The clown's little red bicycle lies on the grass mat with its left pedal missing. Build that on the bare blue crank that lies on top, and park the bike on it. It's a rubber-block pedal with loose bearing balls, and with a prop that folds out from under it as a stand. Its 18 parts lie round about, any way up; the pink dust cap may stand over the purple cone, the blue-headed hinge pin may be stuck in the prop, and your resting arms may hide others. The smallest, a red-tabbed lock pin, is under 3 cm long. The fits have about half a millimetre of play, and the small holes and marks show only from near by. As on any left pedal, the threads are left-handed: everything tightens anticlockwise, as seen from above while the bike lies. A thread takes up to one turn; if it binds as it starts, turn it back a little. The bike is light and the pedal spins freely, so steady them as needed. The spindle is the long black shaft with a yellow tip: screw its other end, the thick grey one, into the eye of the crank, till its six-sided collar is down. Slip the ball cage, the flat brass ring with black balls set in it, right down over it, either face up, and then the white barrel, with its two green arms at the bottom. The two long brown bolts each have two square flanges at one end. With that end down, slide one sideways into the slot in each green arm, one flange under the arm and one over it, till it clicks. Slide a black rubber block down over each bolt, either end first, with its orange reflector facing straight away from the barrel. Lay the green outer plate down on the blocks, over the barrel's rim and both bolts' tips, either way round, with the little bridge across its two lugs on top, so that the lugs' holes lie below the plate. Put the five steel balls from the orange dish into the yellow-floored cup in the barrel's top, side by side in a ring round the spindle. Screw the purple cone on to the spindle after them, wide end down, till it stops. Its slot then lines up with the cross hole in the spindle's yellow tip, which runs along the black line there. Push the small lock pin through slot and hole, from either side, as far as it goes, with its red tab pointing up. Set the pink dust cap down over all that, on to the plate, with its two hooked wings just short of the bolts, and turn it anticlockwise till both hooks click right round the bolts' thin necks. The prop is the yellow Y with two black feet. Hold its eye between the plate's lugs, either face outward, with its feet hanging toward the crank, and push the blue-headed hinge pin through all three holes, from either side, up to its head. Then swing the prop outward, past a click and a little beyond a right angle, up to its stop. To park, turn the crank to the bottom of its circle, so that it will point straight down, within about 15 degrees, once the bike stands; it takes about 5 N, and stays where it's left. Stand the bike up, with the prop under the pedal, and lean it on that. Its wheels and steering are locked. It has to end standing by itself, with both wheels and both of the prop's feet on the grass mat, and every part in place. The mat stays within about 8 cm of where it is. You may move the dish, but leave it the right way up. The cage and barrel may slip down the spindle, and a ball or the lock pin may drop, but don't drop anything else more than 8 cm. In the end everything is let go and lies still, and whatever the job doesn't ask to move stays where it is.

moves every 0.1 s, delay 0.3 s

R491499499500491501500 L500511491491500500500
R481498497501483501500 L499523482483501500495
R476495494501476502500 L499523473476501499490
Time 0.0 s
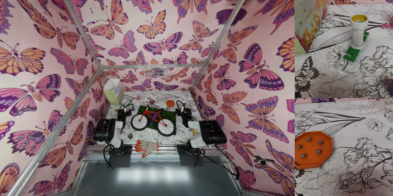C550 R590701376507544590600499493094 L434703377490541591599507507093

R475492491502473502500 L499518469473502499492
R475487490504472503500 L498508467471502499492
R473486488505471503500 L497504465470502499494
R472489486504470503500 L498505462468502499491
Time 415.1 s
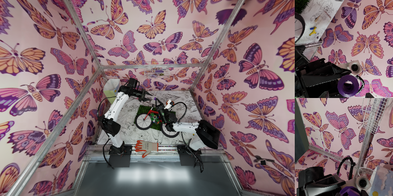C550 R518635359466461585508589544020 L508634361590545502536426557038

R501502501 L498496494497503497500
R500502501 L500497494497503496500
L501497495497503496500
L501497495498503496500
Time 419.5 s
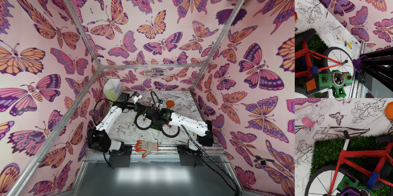C550 R515654342500567574596520482020 L494653347595532505525437427038

R509521495497501491490 L495510487532509498500
R508513496498501495490 L495510487530508498500
R508510497499501496490 L496508488528507498500
R506503498 L496506489525507499500
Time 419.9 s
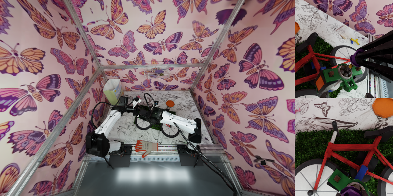C550 R513659341512572569598504479020 L492657343595530506519458411038

R505502498 L498500494519505499500
R506502498 L498500495515504499500
R506502498 L499502494513504499500
R506502498 L498503493512504499500
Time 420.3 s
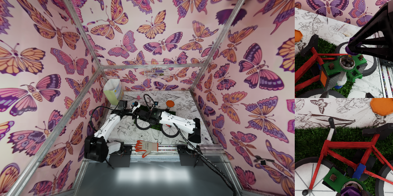C550 R514661340514572568598502478020 L491662340596528507514479403038

R504500498 L498503493512504499500
R503498499 L498503493512504498500
R502496500 L499503493512504498500
R502497500 L500500495509503498500
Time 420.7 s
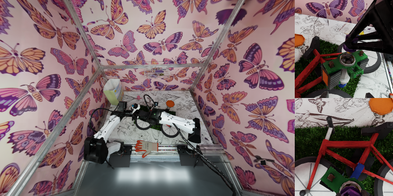C550 R515663340515573567597500478020 L490663339596527508511489401038

R502496500 L500497497507502499500
R502497500 L500496499505502499500
R502497501 L500497498504502499500
R502497501 L500497499503502499500
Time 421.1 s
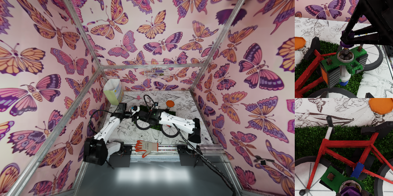C550 R515663340515573567598500478020 L489665337596526508509496401038

R502497501 L500497499
R501497501 L500497499
L500498499
hold
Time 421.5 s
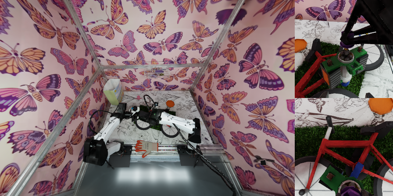C550 R515662339515573567598500478020 L489665337596526508509499400038

hold
hold
hold
hold
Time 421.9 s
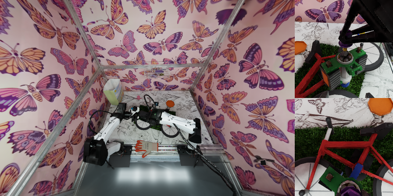C550 R515662340515572568597501478020 L489665337597525507507501400038

hold
R499502501
R498503502500500501490
R498506502
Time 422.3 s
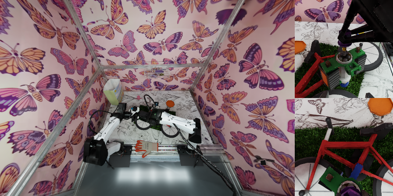C550 R515662340515572568597500478020 L489665336597525507507500400038

R499510502
R499509501
R499508501
R498506501
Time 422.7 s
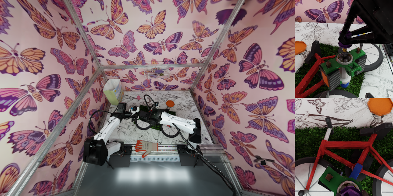C550 R515662340515572568597500478020 L489664337597525507507500400038

R499506501
R499506501500500501490
R499508500
R499508500
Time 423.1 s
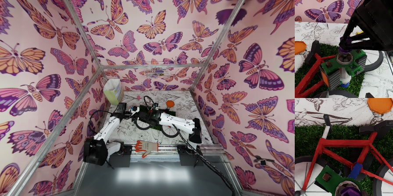C550 R515665339516572567597499478020 L489664337597525507507500400038

R500508499
R499508499
R499508499
R499508498497499499490
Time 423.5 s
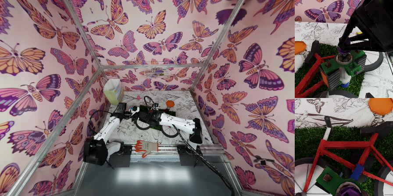C550 R515665340516571569597500478020 L489664337597525507507500400038

R499508498497499499490
R500508498497499499490
R500508498497499499490
R499508498497499499490
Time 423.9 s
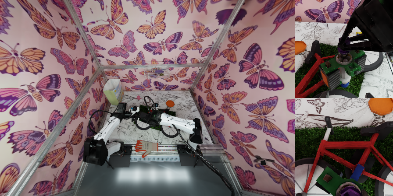C550 R515665340515571569597501478020 L489664337597525507507500400038

R499507499497500499490
R499507498497500499490
R499507498497500499490
R499507499
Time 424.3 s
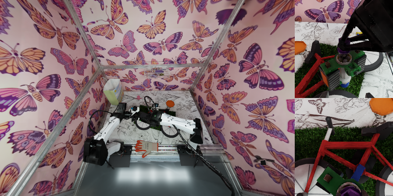C550 R515665340514571569598502478020 L489664337597525507507500400038

R499507499
R499506499
R499506499
R499506499
R500506499
R500505499
R500505499
R499505499
R499505499
R499505499
R500505499
R500503499
R500500499
R500497499
R500495499
R500495499
R500495500
R500495500
R500495501
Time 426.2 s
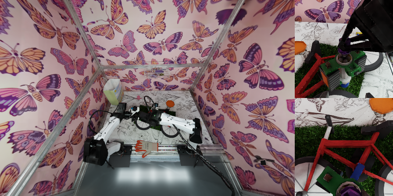C550 R515666340515572568598500478020 L489664337597525507507500400038

R500495501
R500495501
R499495501
R499495501
R499496500
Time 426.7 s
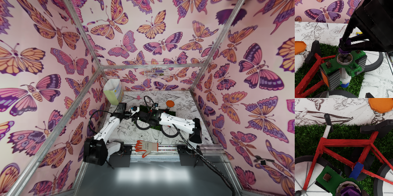C550 R515666340515573567598500478020 L489664337597525507507500400038

R500496500
R500496500
R500496500
R500496500
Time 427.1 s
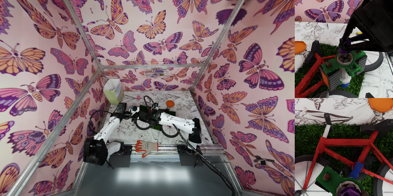C550 R515665340516573567598499478020 L489664337597525507507500400038

R500496500
R500496501
R500496501
R500496501
R500496501
R500497501
R500497500
R499497500
R499497500500500500490
R500497501
R499497500
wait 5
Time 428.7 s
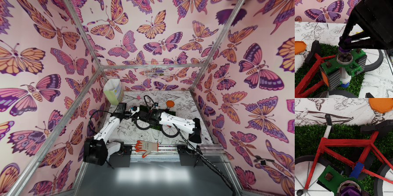C550 R515664340515573567598500478020 L489664337597525507507500400038

hold
hold
hold
hold
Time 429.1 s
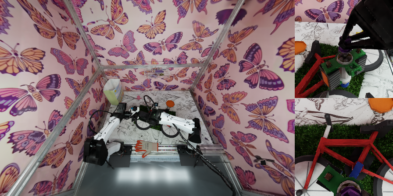C550 R515665340516573566598499478020 L489664337597525507507500400038

hold
R500503501
R500505501
R500508501
R501511501
R501510501
R501506501
R501503501
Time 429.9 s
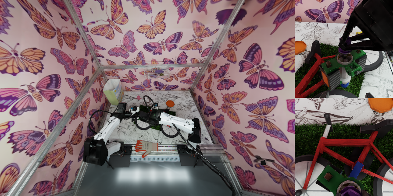C550 R515665340516573566598499478020 L489664337597525507507500400038

R502503501
R502503501
R502501501
hold
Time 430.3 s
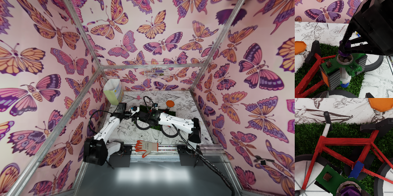C550 R515667340516573566598498478020 L489664337597525507507500400039

hold
R502500499
hold
hold
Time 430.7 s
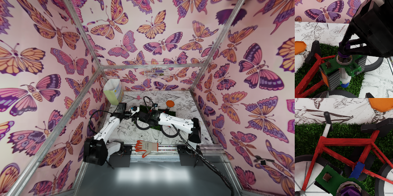C550 R515668340516573567598499478020 L489664337597525507507500400039

hold
hold
R493499501500493501490
R486498503501486502490
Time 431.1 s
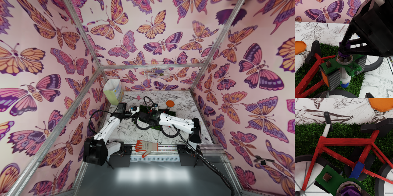C550 R515668340516573567598499478020 L489664337597525507507500400039

R486498502500480502490
R487498501500477502490
R488498501500475502490
R488498501500474502490
R487498501499474501490
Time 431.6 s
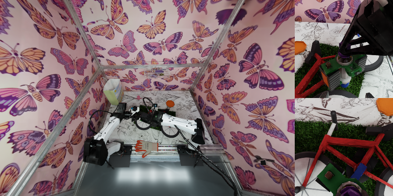C550 R514668340508572569599498490020 L489664337597525507507500400039

R487498501499474501490
R487498500500473501490
R488498499500473501490
R488498498500472501490
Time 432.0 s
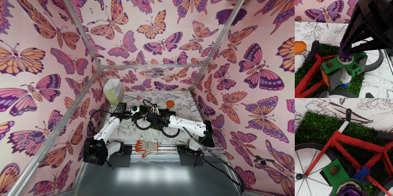C550 R514668339493573568599498513020 L489664337597525507507500400039

R488499498500472501490
R489499497500472501490
R489499496500472501490
R489499496500472501490
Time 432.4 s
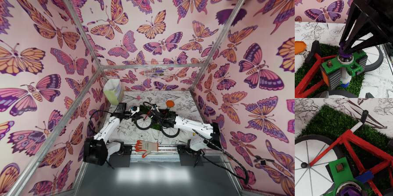C550 R514668339479573565594498533020 L489664337597525507507500400039

R490500495500472500490
R490500494500471500490
R491500494500471500490
R492500494500471501490
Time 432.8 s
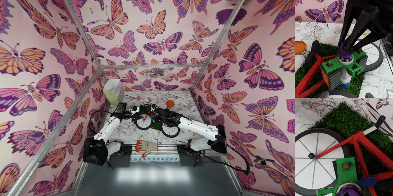C550 R514668339462573557583498556020 L489664337597525507507500400039

R492500493500471501490
R493501492500471501490
R494501491499471500490
R495501491499472500490
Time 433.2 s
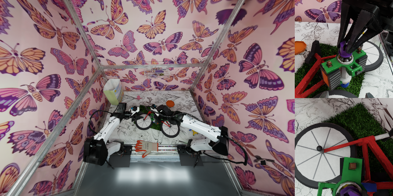C550 R514668339450573547567498574020 L489664337597525507507500400039

R495502491499472500490
R496502491499472500490
R496502491498471499490
R496503491498471499490
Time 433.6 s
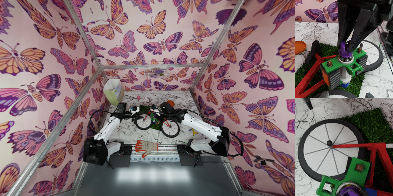C550 R514668338441573534547498588020 L489664337597525507507500400039

R497503490498472499490
R498503490497472499490
R499503490497472499490
R500503490496472499490
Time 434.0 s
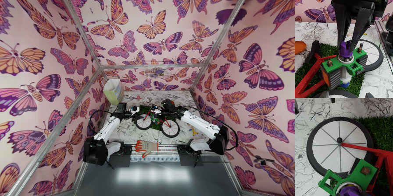C550 R514668338435573519525497597020 L489664337597525507507500400039

R501503489497473499490
R501503489496473500490
R502503489496473500490
R503503489495473499490
